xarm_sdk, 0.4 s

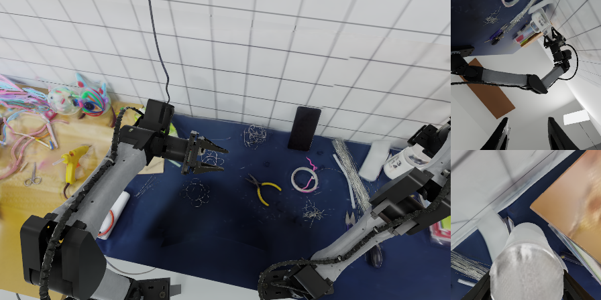R 317 -647 147, 18 -24 -95, -80 -60 0, 68. L 287 -43 256, -22 -95 -23, 75 -31 58, 42. Camera 24 -33 819, 46 -4 -89, -8 -100 0
right.set_servo_cartesian([317.2, -647.4, 147.1, -179.9, -17.4, -52.8])
right.set_gripper_position(621)
left.set_servo_cartesian([286.6, -43.4, 256.4, 111.6, 51.7, 4.2])
left.set_gripper_position(384)

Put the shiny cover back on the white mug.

right.set_servo_cartesian([317.2, -648.2, 141.8, -180.3, -17.9, -52.7])
right.set_gripper_position(603)
left.set_servo_cartesian([286.5, -43.2, 256.6, 111.5, 51.7, 4.1])
left.set_gripper_position(379)
